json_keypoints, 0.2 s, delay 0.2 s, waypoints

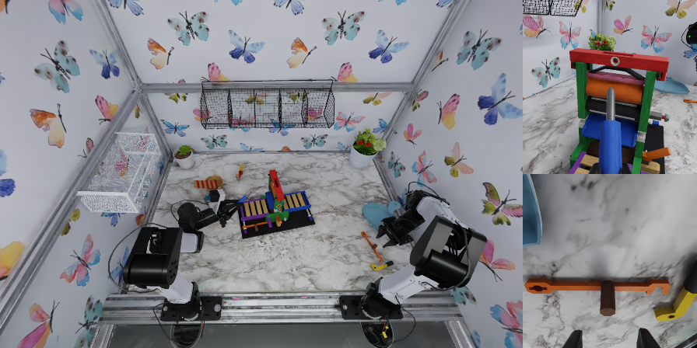R 210 -400 65, -8 24 -97, -95 -32 0, 36. L 311 150 181, 45 -89 2, -89 -45 6, 12. Camera -117 68 881, 63 0 -78, -1 -100 0
{"right": {"points": [220.5, -428.0, 181.5, 237.1, -390.7, 65.2, 183.9, -408.5, 65.4]}, "left": {"points": [256.9, 257.1, 178.5, 296.9, 142.9, 182.3, 325.5, 157.3, 180.4]}}

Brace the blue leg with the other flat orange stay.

{"right": {"points": [220.3, -425.2, 180.4, 237.1, -386.2, 64.6, 183.4, -404.2, 64.6]}, "left": {"points": [256.5, 256.3, 179.0, 302.2, 145.0, 182.2, 320.0, 154.0, 181.1]}}
